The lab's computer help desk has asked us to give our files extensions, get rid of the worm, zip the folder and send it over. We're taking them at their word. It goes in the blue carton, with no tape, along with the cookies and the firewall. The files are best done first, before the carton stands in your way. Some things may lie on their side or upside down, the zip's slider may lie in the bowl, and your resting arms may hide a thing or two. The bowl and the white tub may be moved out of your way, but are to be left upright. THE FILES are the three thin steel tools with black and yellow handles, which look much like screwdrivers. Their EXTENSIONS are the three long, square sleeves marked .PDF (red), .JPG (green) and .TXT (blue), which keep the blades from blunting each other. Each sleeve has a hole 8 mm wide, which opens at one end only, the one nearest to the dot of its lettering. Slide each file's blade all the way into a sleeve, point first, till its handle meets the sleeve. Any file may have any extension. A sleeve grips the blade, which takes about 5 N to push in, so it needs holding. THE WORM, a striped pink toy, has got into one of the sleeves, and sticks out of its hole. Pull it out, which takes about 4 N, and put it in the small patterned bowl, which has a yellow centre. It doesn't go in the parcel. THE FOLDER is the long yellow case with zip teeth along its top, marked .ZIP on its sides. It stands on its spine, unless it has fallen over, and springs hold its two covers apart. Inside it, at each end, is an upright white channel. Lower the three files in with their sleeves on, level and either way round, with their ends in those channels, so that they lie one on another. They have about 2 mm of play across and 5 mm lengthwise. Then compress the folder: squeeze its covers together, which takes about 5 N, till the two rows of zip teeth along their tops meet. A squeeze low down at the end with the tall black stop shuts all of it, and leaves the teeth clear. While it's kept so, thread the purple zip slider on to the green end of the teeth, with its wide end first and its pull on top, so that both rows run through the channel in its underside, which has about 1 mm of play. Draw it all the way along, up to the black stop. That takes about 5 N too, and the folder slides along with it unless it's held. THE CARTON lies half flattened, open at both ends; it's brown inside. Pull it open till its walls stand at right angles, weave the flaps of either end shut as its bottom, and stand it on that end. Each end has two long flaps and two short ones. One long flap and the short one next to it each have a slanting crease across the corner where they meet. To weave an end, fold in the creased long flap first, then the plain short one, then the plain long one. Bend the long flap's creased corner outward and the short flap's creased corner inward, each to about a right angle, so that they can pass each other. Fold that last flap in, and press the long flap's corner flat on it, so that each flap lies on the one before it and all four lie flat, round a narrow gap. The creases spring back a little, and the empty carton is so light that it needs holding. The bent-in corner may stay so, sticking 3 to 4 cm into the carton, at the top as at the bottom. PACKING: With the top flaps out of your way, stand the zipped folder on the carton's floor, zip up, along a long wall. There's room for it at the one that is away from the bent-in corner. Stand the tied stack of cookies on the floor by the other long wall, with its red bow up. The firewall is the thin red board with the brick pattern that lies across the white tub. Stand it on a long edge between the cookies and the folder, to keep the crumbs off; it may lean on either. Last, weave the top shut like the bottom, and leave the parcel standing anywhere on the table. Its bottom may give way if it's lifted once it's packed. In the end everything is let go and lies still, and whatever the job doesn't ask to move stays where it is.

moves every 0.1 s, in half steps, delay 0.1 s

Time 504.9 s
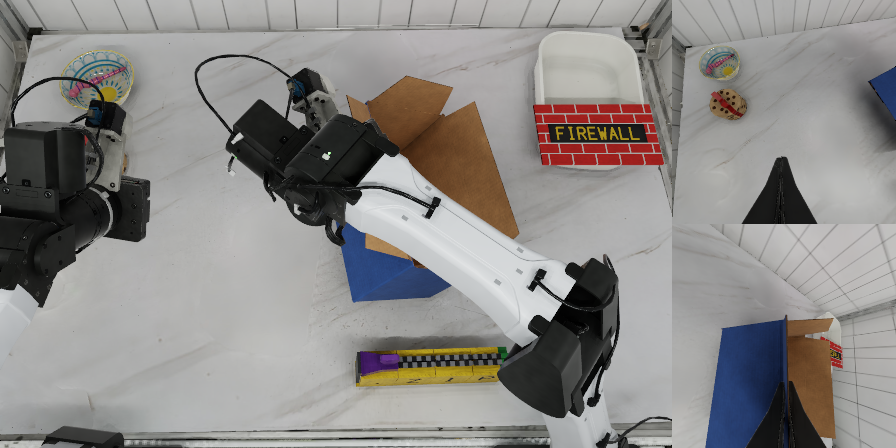C566 R508666347538564567578439515004 L432670335511578561598500483000

R516496501503502492496
R516496501503502492496
R516496501503502492496
R514496501503502492496
R514494501503502492496
R514494501502502495496
